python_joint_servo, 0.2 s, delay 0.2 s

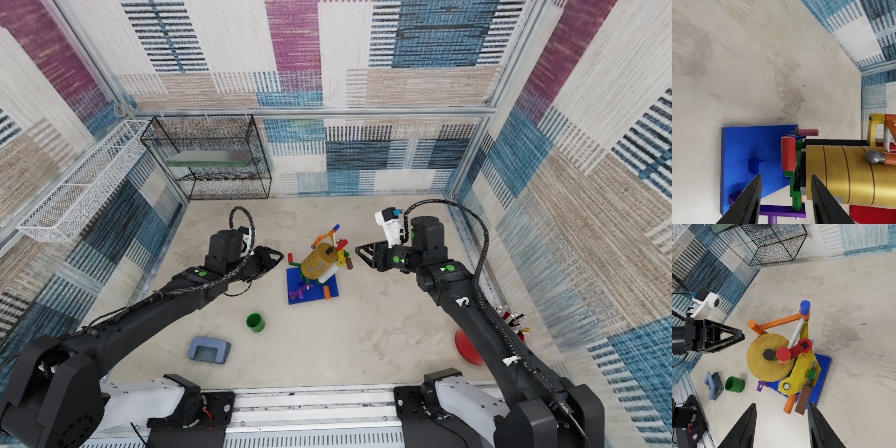R joints 10 67 51 -17 -39 15, 318 -136 232, 51 74 -44, 49 -67 -55, 36. L joints -23 78 47 -8 16 -50, 346 110 148, 57 -54 -62, 10 -71 70, 35. Camera -45 -60 794, 62 -1 -78, -3 -100 -1
right.servo_j([0.180, 1.174, 0.886, -0.297, -0.681, 0.255])
right.gripper.move(0.036)
left.servo_j([-0.394, 1.368, 0.828, -0.136, 0.276, -0.874])
left.gripper.move(0.035)

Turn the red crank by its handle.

right.servo_j([0.194, 1.175, 0.866, -0.226, -0.642, 0.273])
right.gripper.move(0.037)
left.gripper.move(0.036)
